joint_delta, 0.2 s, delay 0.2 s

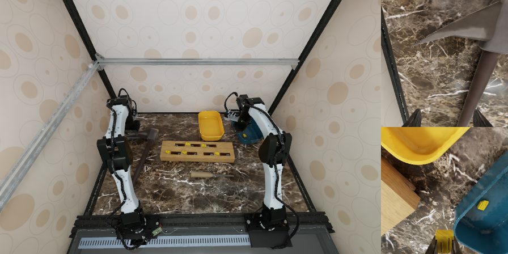R joints 9 132 131 -82 1 -42, 466 -238 139, 12 1 -99, 76 -64 8, 16. L joints 9 125 124 -82 -5 13, 436 393 157, 9 10 -99, -4 -99 -11, 55. Camera -127 72 886, 64 -2 -77, -2 -100 1

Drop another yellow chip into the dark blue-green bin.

R440566588520497499485 L500500500500500500501
